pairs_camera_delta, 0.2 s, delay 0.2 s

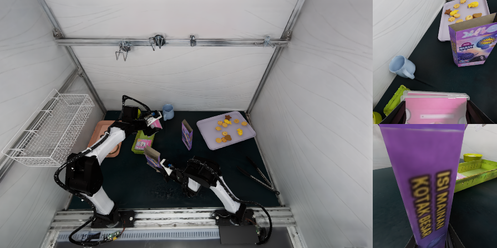R -158 253 925, -84 -34 42, 53 -65 54, 26. L -173 -1 903, 61 -5 79, 45 84 -30, 72. Camera 927, 1 -63 -78

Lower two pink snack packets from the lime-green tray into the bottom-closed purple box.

R: position x=+0 y=+0 z=+0 grip=-6 | L: position x=+13 y=-18 z=-93 rotation rx=+15.3 ry=+10.5 rz=-19.2 grip=-4
